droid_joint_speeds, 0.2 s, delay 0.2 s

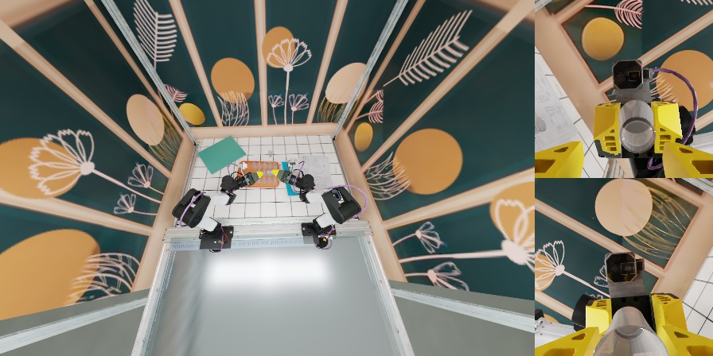R joints 29 85 22 80 -39 73, 269 -50 242, 38 90 22, 50 0 -87, 32. L joints -31 87 25 74 38 -66, 267 24 232, 34 -93 16, -54 -5 84, 44. Camera -167 -11 946, 49 0 -87, -3 -100 -2

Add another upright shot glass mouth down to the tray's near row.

[0.00, -0.01, 0.00, 0.01, 0.02, 0.00, 0.80, -0.01, 0.00, 0.00, -0.01, -0.01, 0.00, 0.52]
